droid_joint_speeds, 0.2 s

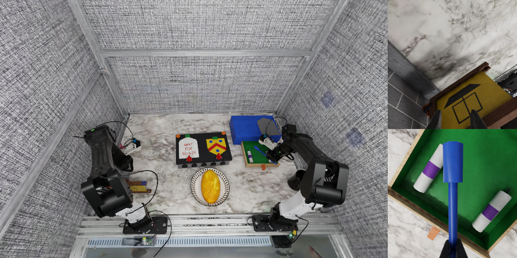R joints -13 94 65 -53 -12 -48, 307 -344 98, 20 16 -97, 58 -82 -1, 7. L joints 27 89 81 -92 7 59, 209 384 183, -8 -19 -98, -53 -82 21, 31. Camera -133 81 889, 63 -1 -77, -1 -100 0

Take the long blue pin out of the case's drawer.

[-0.15, -0.42, -0.44, -0.13, -0.06, -0.55, 1.00, 0.00, 0.00, 0.00, 0.00, 0.00, 0.00, 0.68]
